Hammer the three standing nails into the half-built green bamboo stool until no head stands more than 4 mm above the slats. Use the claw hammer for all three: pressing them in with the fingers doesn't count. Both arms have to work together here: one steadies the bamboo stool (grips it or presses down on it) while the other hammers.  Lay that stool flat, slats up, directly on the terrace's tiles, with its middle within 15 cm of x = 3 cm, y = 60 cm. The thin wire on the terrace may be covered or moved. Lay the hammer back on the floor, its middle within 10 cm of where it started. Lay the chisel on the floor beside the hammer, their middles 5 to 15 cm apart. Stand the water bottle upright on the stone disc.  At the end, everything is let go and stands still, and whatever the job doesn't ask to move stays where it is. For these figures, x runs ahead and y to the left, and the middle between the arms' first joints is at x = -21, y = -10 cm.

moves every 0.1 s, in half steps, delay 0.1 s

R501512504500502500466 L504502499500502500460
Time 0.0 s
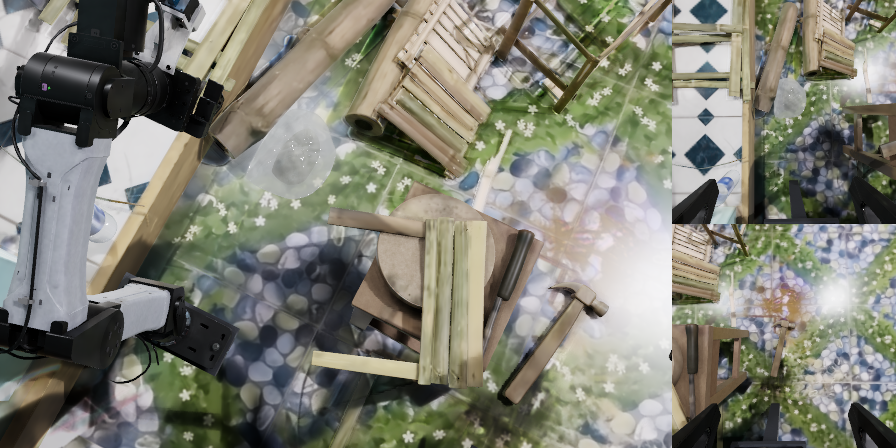C577 R611692261524588542587500451095 L453691340521586546590502456095

R503524508498502500466 L506504497500504500460
R506542513498504500483 L513510494502510498471
R510550521500506500500 L523514490501516496492
R513554526502508498500 L532514486505522495500
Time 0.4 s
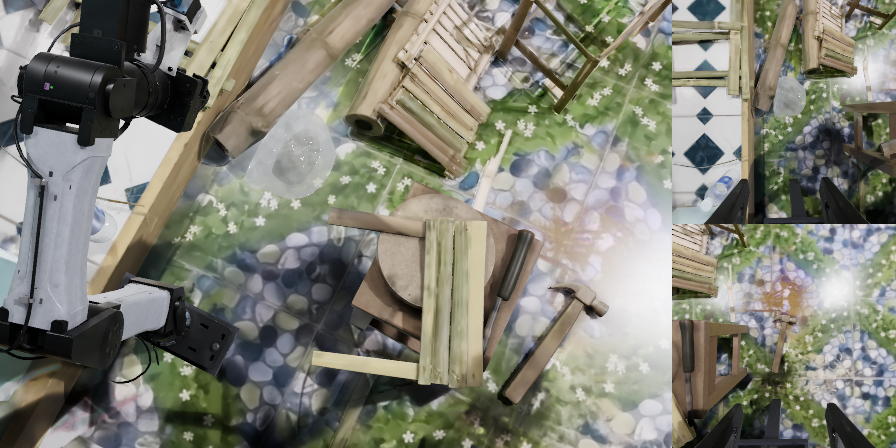C577 R611700261521590538586501450061 L453693340521588544589502454048

R516552530505508495500 L540508485508526490500
R519554535505510495500 L546508483510530490500
R521558537507512495500 L550510485510532488500
R520544533507510493500 L545506490508528488500
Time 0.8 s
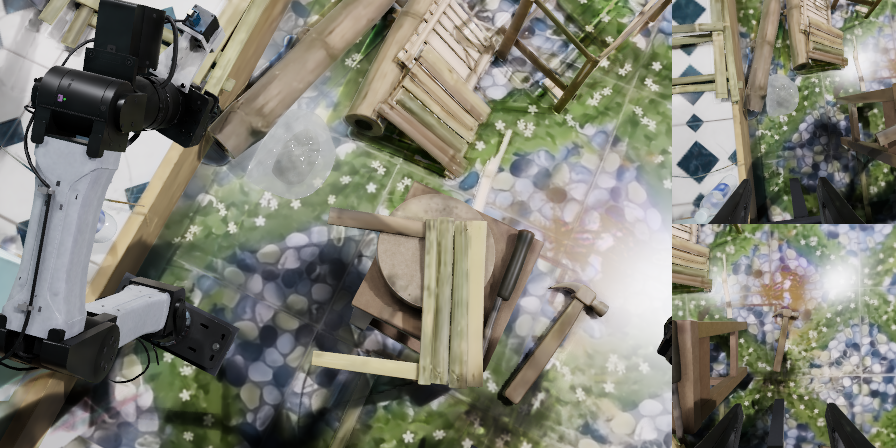C577 R612712264520592534585502447061 L458697336528587541582501443048

R523552534505510495500 L545508490508528488500
R525558538505510495500 L546508487510530488500
R524574540502512498500 L552512482510534486500
R521556535502510498500 L542502486508528488500
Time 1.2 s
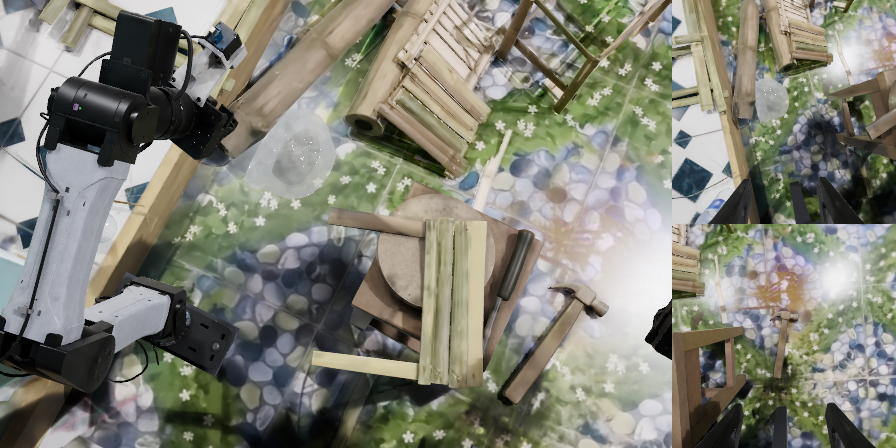C577 R613723268521592532582501443061 L463701334535586538575499433048

R521554537503510495500 L543502488510528488500
R523556536505510495500 L546506487510530488500
R521574537502510498500 L552514482508534486500
R518558531502508498500 L542504486508528486500
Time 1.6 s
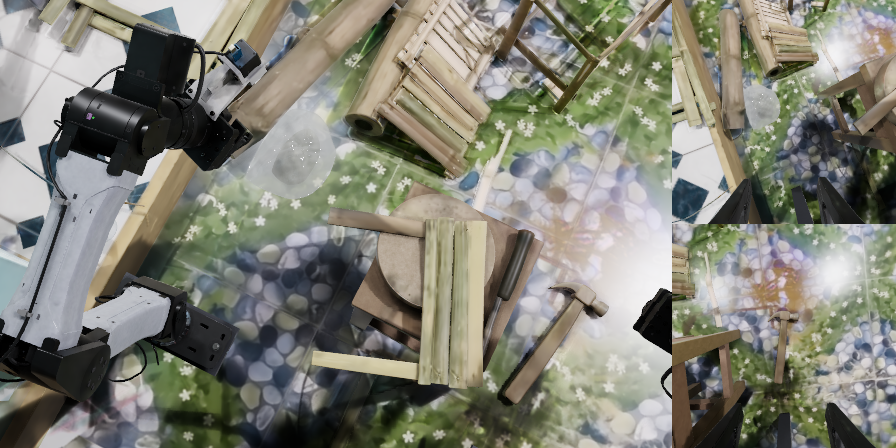C577 R615733271521593530580501440061 L469704331542584534565498424048

R518550533503508495500 L541500488508526486500
R518546533505508495500 L540500487508526486500
R518556531503508495500 L546504483508528486500
R518568529500508498500 L545508481508530486500
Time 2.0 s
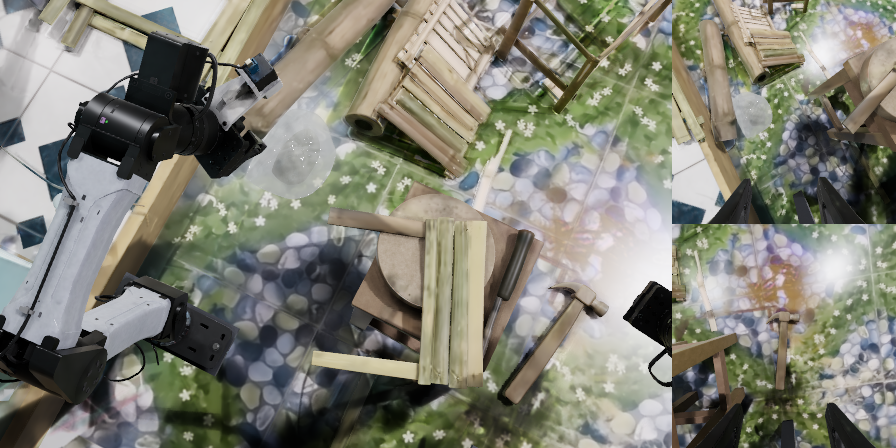C577 R617742274522593528578501437061 L473706329548583530557497418048

R515568528500508498500 L546506483508530486500
R516566530502508498500 L545506481508530486500
R515566528504508497500 L546504483508530486500
R515566526503508495500 L545506481508530486500
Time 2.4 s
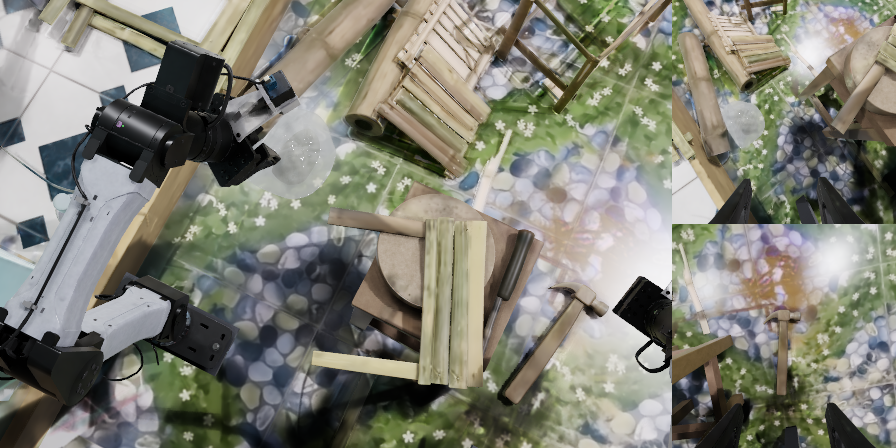C577 R618754277521595525576500435061 L478710327553581524546497411048

R515566524503506495500 L545506481508530486500
R513566524503506495500 L545506481508530486500
R512568522503506495500 L545506481505530485500
R512568520503504495500 L545506481505528485500
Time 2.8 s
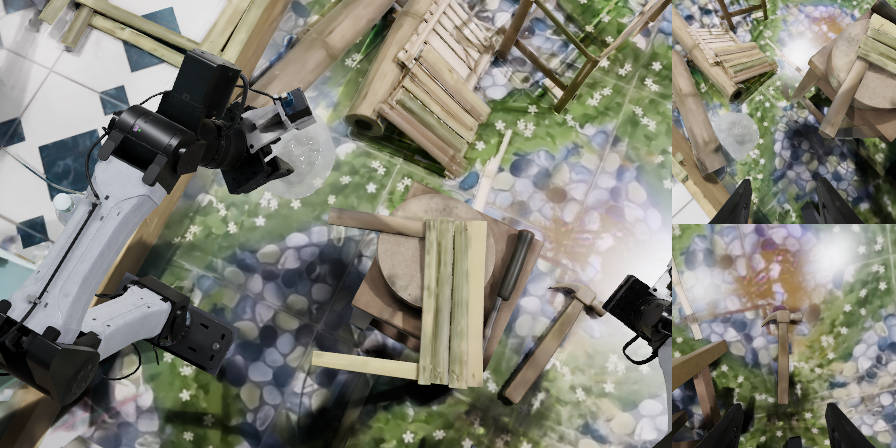C577 R619765279521595523574500433061 L483713324558579519534498406048

R511570518503504495500 L545510481503530485500
R511570518503504495500 L545512481504530487500
R509570517505504495500 L545512481504530487500
R507570515505502495500 L545512480504530487500
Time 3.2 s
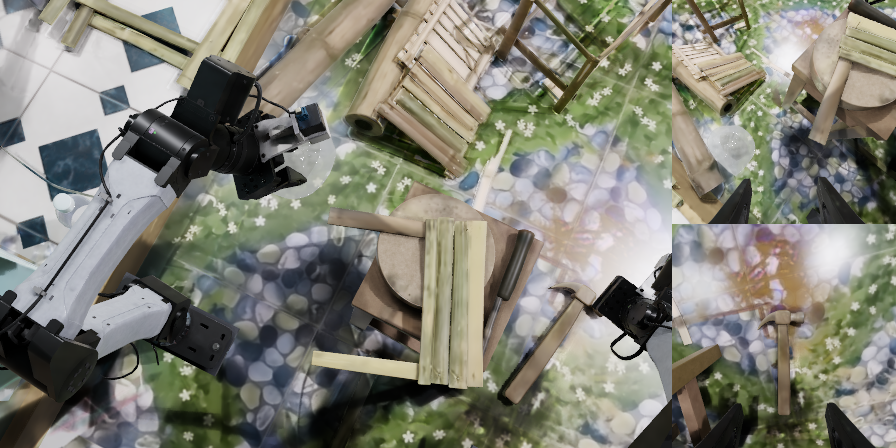C577 R619777280521595522573500432061 L488716322563577513522498402048

R506568513505502495500 L545512480504530487500
R508568513505500495500 L545512480503530485500
R508568513505500495500 L545512480503530485500
R506570511505500495500 L545512480501530486500
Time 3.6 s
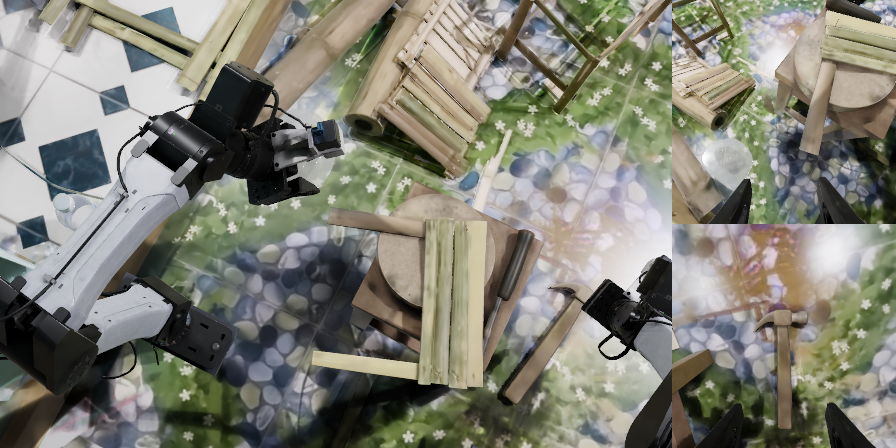C577 R619789280521595522573500432061 L493719319566575506510499400048

R506570511505500495500 L545512480502530487500
R506570511505500495500 L545512478502530487500
R506570511505500495500 L544514476502528487500
R506570509505500495500 L542514476501526486500
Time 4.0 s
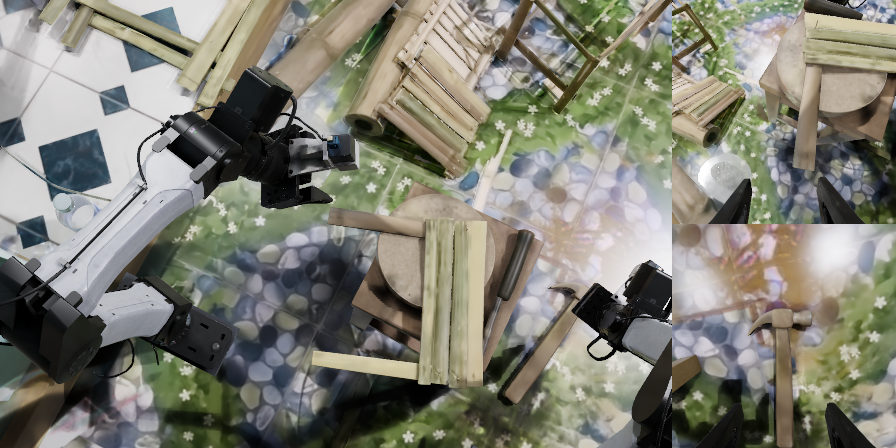C577 R619800280521595522573500432061 L498722317568574498497500400048

R506570511505500495500 L541516478502524487500
R506568513505500495500 L541516478500520488500
R509568517505500495500 L541516480500516490500
R512560520507500493500 L537516481498512490500
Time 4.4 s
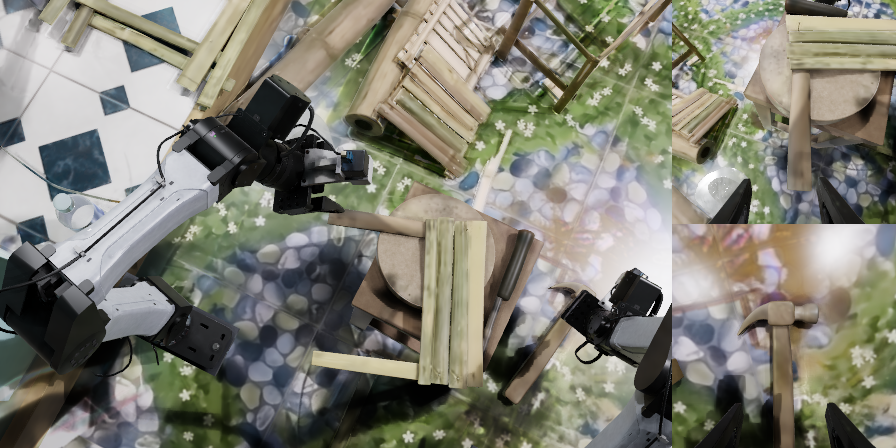C577 R618813279521596521573500432061 L503726314569572493488501401048

R512542520507500493500 L530508486498508490500
R509534517507500495500 L526508489499504492500
R509530515505500495500 L524506489497504492500
R506534513503500495500 L523510490497502494500
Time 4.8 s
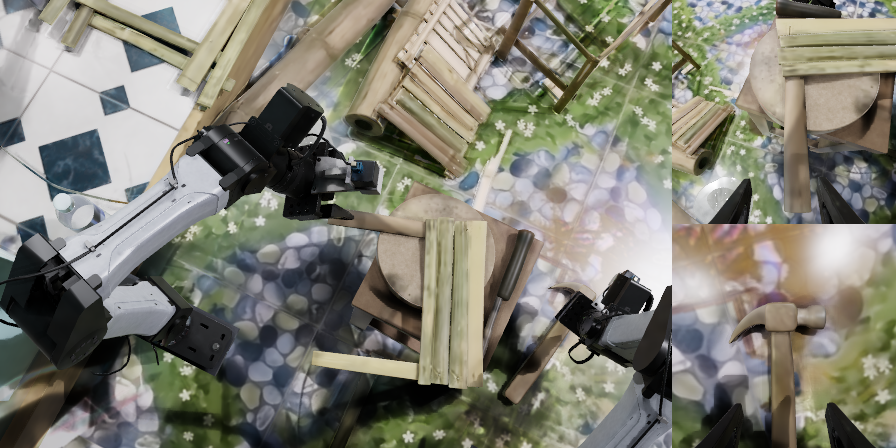C577 R619819280522595523573500432061 L506728312570571491485503401048

R503532508 L519510490495502495500
R503528506 L515508493495500495500
R503524506 L515506493
R503524506 L515506493
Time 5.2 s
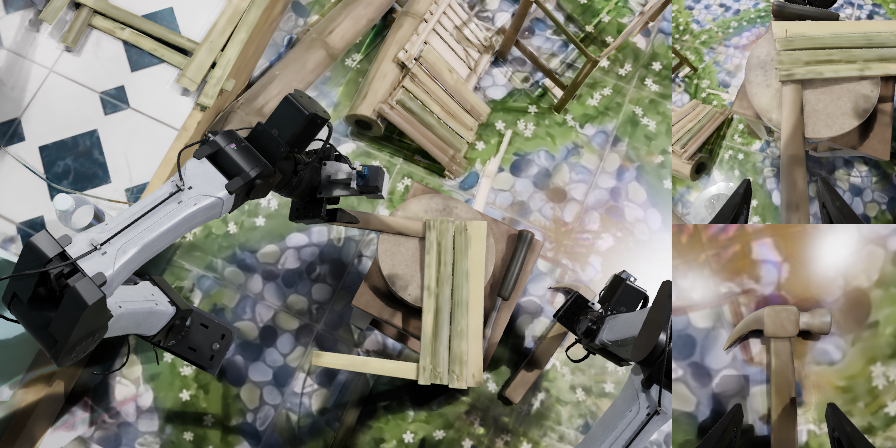C577 R620823280522595524573500432061 L508729312570570491485502401048

R501524504 L515508491
R500524502 L513508494
R500518502 L509506496
R500512502 L508504499
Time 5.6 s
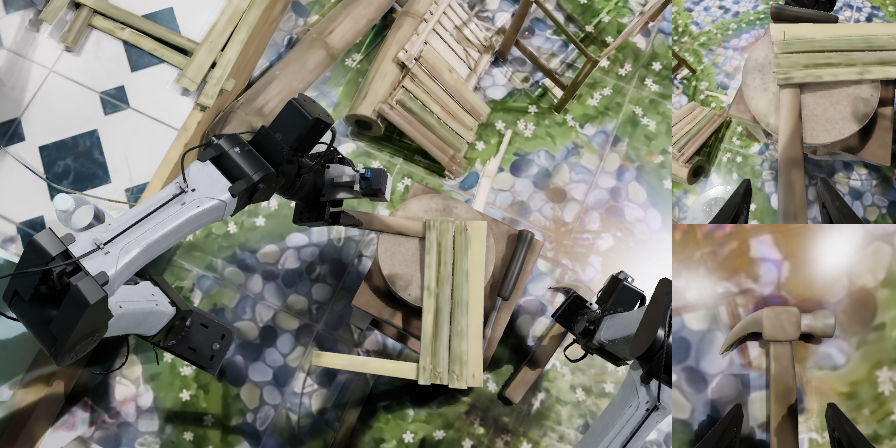C577 R620826281522595524573500432061 L509730311571570490485502401048

R500508502 L506504499
R500508502 L506504497
R500508502 L504504497
R500508500 L504502497
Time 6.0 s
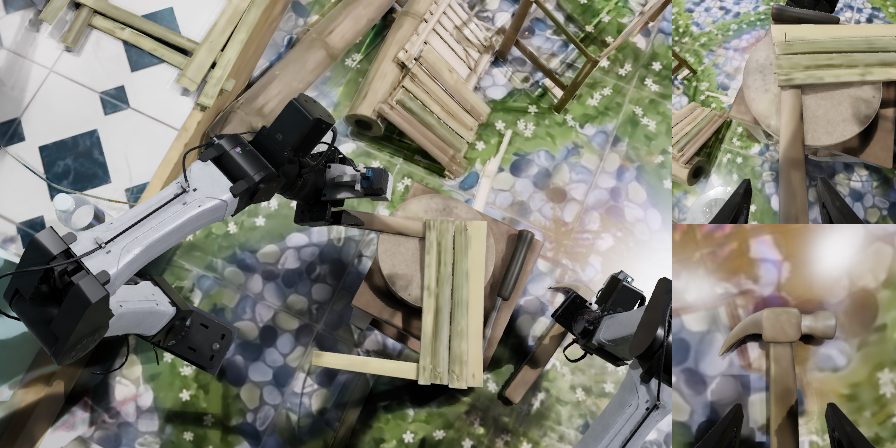C577 R620826281523594524573500432061 L510730311571570490485502401048

R500508500 L504500497
R500504498 L504498497
L501498496
hold
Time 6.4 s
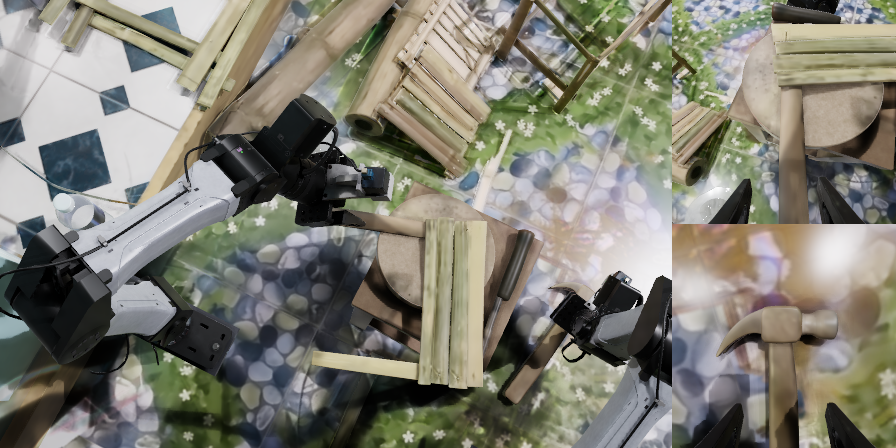C577 R620827281523594524573499432061 L510731311571570490485501401048

hold
hold
hold
R500510502 L505504495
R501518504 L509510494
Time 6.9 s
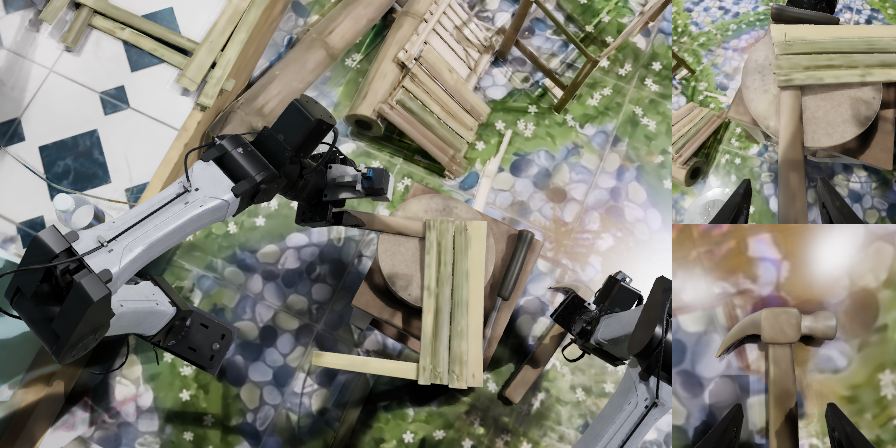C577 R620827281523594524573499432061 L510731311571569490485501401048

R501538506 L516522489
R501552506 L523532490502496500500
R501560506 L519540494
R501560504 L515540505504494501500
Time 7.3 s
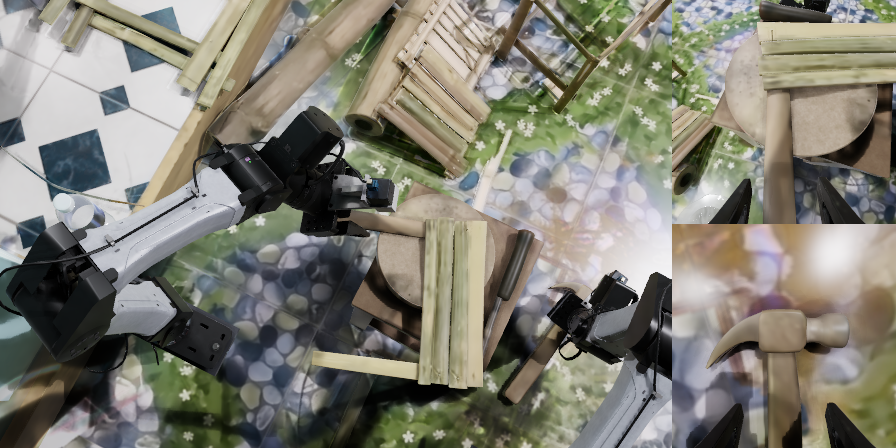C577 R620835282523594523573499432061 L512735306571569487483499402048

R503546504 L509532517506492501500
R503532504 L508528519506494501500
R503518506 L505520517508494499500
R503512506 L503516516506496501500
